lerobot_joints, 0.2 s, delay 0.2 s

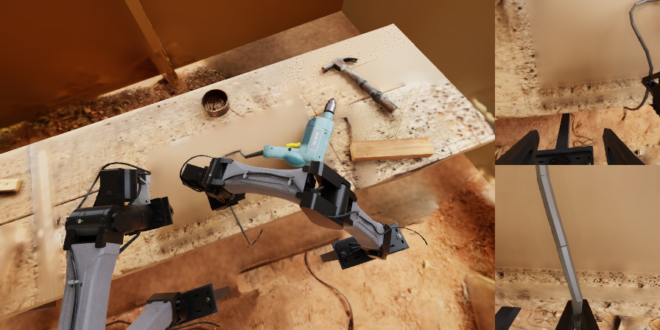R joints 56 127 108 -66 1 52, 256 72 71, 5 6 -100, 6 -100 -6, 7. L joints -14 71 73 -76 0 -10, 236 247 212, 26 -6 -97, -6 -100 4, 65. Camera 14 -2 855, 40 -2 -92, -29 -95 -10
{"right_j1.pos": 55.8, "right_j2.pos": 127.3, "right_j3.pos": 108.1, "right_j4.pos": -65.5, "right_j5.pos": 1.1, "right_j6.pos": 52.0, "right_grip.pos": 8, "left_j1.pos": -13.8, "left_j2.pos": 70.7, "left_j3.pos": 72.7, "left_j4.pos": -76.2, "left_j5.pos": 0.3, "left_j6.pos": -10.5, "left_grip.pos": 71}

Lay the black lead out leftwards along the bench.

{"right_j1.pos": 46.4, "right_j2.pos": 124.2, "right_j3.pos": 114.0, "right_j4.pos": -59.6, "right_j5.pos": -0.2, "right_j6.pos": 61.7, "right_grip.pos": 0, "left_j1.pos": -31.8, "left_j2.pos": 75.1, "left_j3.pos": 59.8, "left_j4.pos": -63.6, "left_j5.pos": -1.3, "left_j6.pos": -31.5, "left_grip.pos": 52}
